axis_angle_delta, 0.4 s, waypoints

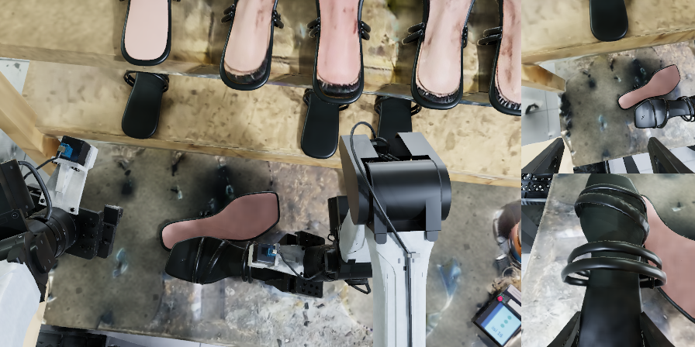R 241 -28 71, 1 69 -72, 100 0 2, 51. L 262 237 298, 55 -11 -82, -20 -98 0, 80. Camera 55 -22 1069, 34 3 -94, 9 -100 0

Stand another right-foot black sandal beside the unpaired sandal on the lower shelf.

right position: -0.7 -0.5 14.7; rotation: 0.00 -0.03 -1.00 26.2; gripper: 1.1
left rotation: 0.30 0.36 -0.89 0.1; gripper: 8.1
